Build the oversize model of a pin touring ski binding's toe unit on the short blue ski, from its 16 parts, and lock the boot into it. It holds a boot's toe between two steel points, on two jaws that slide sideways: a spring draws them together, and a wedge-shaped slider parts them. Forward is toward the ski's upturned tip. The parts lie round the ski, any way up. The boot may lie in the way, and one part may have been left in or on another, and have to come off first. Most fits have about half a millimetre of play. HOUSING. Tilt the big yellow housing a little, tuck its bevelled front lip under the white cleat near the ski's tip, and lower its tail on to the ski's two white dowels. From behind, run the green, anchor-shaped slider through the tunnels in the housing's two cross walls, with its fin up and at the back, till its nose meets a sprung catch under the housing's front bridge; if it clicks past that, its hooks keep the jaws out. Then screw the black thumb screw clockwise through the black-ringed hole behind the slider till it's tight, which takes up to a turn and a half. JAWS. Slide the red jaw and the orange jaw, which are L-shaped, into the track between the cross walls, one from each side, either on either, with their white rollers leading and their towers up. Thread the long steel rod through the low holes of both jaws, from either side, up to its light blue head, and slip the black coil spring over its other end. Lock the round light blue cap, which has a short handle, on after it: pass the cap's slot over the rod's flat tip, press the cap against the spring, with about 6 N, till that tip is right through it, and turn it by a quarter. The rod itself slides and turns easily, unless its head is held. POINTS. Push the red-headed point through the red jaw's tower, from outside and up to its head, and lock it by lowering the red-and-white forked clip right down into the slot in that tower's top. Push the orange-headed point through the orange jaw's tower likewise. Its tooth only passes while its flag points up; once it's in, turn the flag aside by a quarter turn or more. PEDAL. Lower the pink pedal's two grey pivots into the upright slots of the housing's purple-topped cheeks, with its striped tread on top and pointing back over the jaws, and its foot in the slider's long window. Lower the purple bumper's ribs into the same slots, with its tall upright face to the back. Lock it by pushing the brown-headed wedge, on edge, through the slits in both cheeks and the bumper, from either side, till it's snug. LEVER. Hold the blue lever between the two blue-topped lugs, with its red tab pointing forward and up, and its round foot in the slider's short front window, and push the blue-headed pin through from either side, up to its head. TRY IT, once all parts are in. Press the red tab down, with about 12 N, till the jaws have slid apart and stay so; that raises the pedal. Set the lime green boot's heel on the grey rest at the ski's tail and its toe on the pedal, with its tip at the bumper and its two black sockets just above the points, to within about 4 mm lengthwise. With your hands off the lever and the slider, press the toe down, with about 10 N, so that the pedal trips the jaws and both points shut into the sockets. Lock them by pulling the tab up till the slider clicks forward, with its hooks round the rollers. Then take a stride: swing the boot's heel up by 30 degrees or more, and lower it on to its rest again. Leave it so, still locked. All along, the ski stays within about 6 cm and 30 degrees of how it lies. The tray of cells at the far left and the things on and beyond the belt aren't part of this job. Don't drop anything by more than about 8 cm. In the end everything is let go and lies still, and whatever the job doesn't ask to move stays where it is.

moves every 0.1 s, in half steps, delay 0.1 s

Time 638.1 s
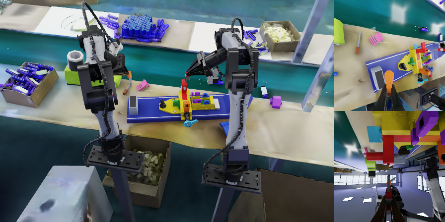C548 R522704482416553494507500400008 L463697476549581532587454484008

R490502502501502508492
R492492499501500508492
R493492495499500508492
R493492493499500508492
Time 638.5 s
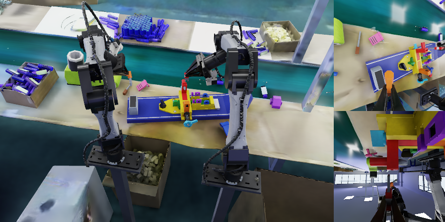C548 R522705483415553495506501400008 L463697476549581532587454484008

R493494493499500506492
R495496493
R495494495
R497492496
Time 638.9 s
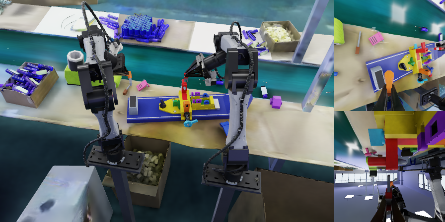C548 R521705483414550495506500400008 L463697476549581532587454484008

R497494496
R500494498
R500494498
R500492500
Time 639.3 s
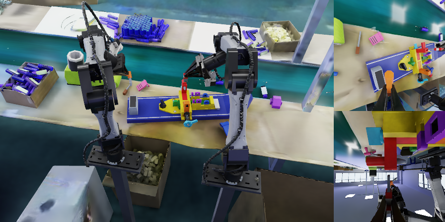C548 R521705483414550494506500400008 L463697476549581532587454484008

R500492500
R502494500
R502494500
hold
hold
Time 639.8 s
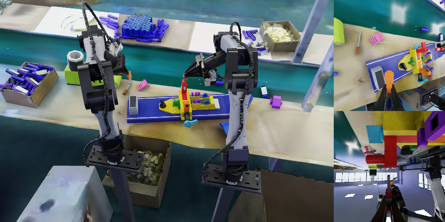C548 R521704483414550495506501400008 L463697476549581532587454484008

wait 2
R500504498500500502492
R497508496501502504492
R497510496
R498510498
R499504504
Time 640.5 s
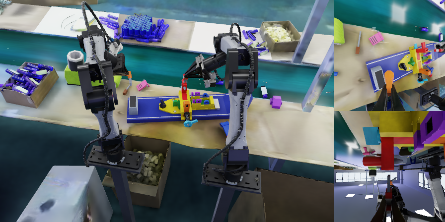C548 R521706482413549495506500400008 L463697476549581532587454484008

R499502504
hold
hold
hold
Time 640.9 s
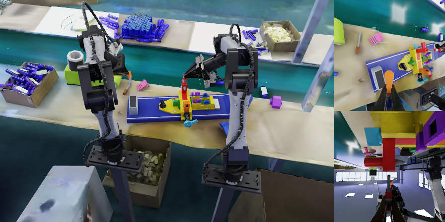C548 R521706482413549496506501400008 L463697476549581532587454484008

hold
hold
hold
hold
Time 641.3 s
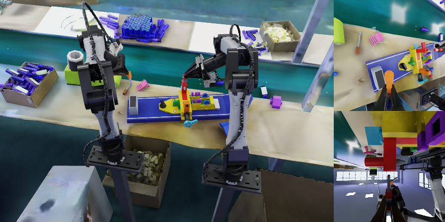C548 R520706482413548496505501400008 L463697476549581532587454484008

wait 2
R500502500498500502492
R500504500
R500506500
R502508500
R502510500
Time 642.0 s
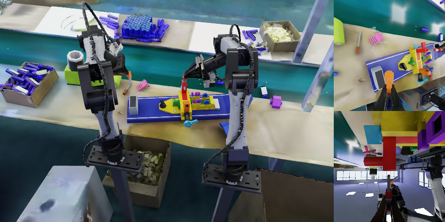C548 R520706482412548496505501400008 L463697476549581532587454484008

R502510502
R502510502
R503512504
R502516502
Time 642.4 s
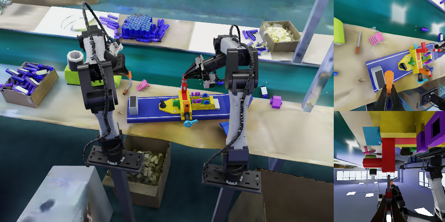C548 R520706482412548496505501400008 L463697476549581532587454484008

R502522502
R503524504498500498492
R503522504
R505526503
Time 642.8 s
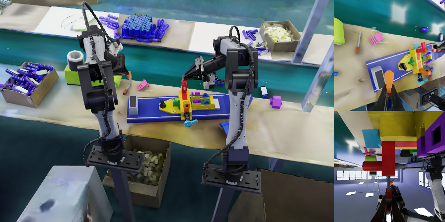C548 R520707482412547496505501400008 L463697476549581532587454484008

R504532501497500496492
R504532501
R507536503497500494492
R507536503497500494492
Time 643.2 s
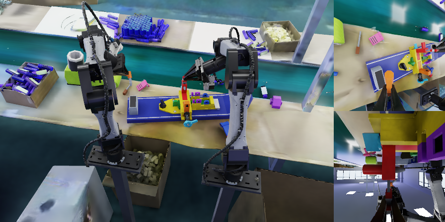C548 R520709482412547496505502400008 L463697476549581532587454484008

R505538503495500495492
R506542501495500493492
R508544501493500491492
R510544500492500489492
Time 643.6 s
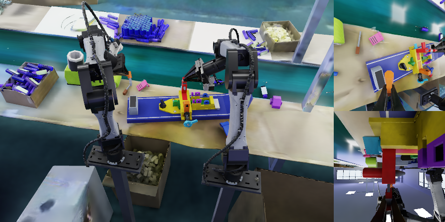C548 R520710482412547496505502400008 L463697476549581532587454484008

R510540500492500489492
R508540501492500489492
R508540501493500491492
R508540501493500491492
R510540500493500491492
R508536501493500491492
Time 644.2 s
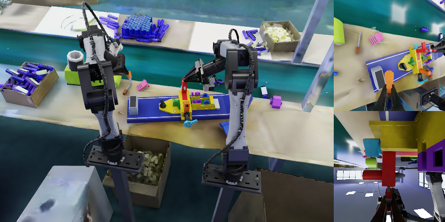C548 R520712482412548496505501400008 L463697476549581532587454484008

R508530499495500493492
R506522499497498492492
R508522499497498492492
R504512499497500496492
R500500500500500500492
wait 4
R502502500500500500514
R502502500500500500510
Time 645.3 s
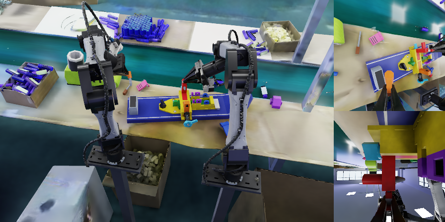C548 R520712482412548496505501400010 L463697476549581532587454484008

R500502500500500500507
R496490501
R496484503503500506500
R496484503503500506500
